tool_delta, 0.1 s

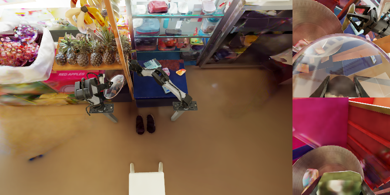R -230 1248 785, -84 32 44, 47 2 88, 53. L -335 1215 572, 55 57 61, 79 -59 -16, 40. Camera 1498, 0 94 33, 100 0 0

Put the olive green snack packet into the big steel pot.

R465495521500498499495 L500500500500500500460
